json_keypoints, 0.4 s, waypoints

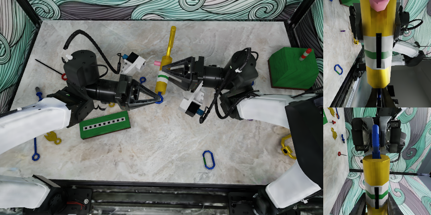R 320 -18 232, 7 99 7, -15 -6 99, 28. L 246 14 222, -12 -99 -8, -16 -6 99, 6. Camera -2 -18 698, 42 3 -91, 2 -100 -2
{"right": {"points": [311.3, -137.3, 223.2, 324.0, -16.5, 208.0, 316.5, -19.3, 255.6]}, "left": {"points": [260.3, 132.7, 231.6, 243.4, 13.3, 235.2, 247.6, 14.7, 209.6]}}

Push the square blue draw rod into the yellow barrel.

{"right": {"points": [312.7, -138.2, 223.5, 323.0, -18.2, 222.2, 320.0, -19.4, 241.9]}, "left": {"points": [252.9, 132.5, 235.1, 236.4, 13.2, 232.1, 239.9, 14.9, 212.5]}}
